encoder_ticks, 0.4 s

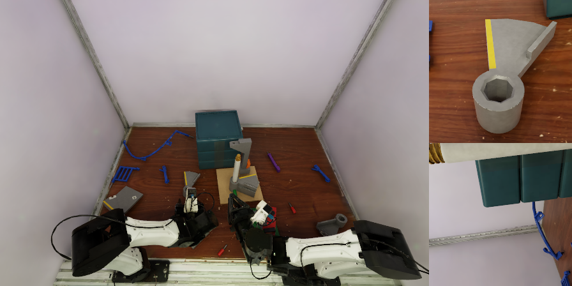R joints 82 73 25 40 63 103, 193 -23 208, 95 32 -7, -10 9 -99, 21. L joints -65 81 28 -7 -61 -47, 241 151 70, 88 19 -44, 13 -98 -18, 63. Camera -110 35 874, 64 1 -77, 2 -100 0
2978,2879,2330,2507,2768,3218,21,1314,2975,2364,1963,1357,1514,63

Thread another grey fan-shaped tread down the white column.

2978,2879,2330,2507,2768,3218,20,1361,3132,2236,2509,1329,1794,64
